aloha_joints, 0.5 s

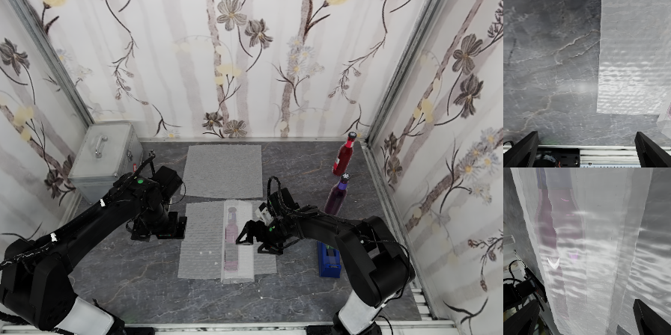R joints 27 96 50 -22 -40 34, 248 -56 55, -5 69 -72, -1 -72 -69, 90. L joints -25 89 73 -73 2 -28, 242 189 129, 0 0 -100, 2 -100 0, 93. Camera -120 -48 891, 63 -1 -78, -1 -100 1
[-0.441, 1.557, 1.266, -1.280, 0.030, -0.480, 0.99, 0.468, 1.679, 0.868, -0.380, -0.694, 0.598, 0.95]

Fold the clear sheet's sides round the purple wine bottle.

[-0.441, 1.557, 1.266, -1.280, 0.030, -0.480, 1.00, 0.524, 1.720, 0.872, -0.280, -0.647, 0.672, 0.95]
